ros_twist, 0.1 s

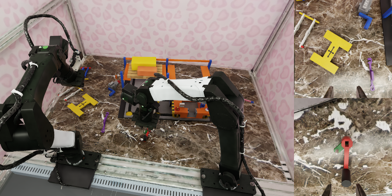R 152 35 76, 4 4 -100, -18 -98 -5, 30. L 240 342 209, 43 0 -90, -1 -100 0, 30. Camera -278 -32 746, 67 10 -74, 15 -99 0

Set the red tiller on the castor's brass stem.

right_twist: {linear: {x: 0.005, y: 0.001, z: 0.006}, angular: {x: 0.02, y: 0.00, z: -0.03}}
right_gripper: {position: 0.031}
left_twist: {linear: {x: 0.000, y: 0.000, z: 0.000}, angular: {x: -0.02, y: 0.00, z: 0.03}}
left_gripper: {position: 0.029}
